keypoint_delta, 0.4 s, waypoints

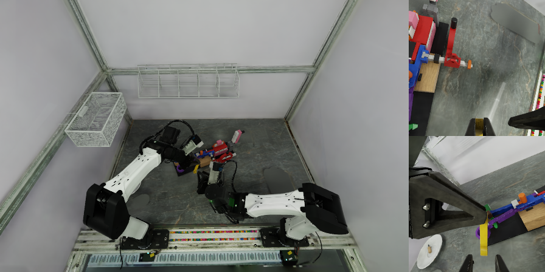R -7 682 342, -45 28 85, 82 51 27, 22. L -28 668 396, 71 69 15, 45 -29 -84, 8. Camera 871, 1 77 64, 100 -1 0

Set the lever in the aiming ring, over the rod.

R487507519500503498492499496 L500500500496503505503499491
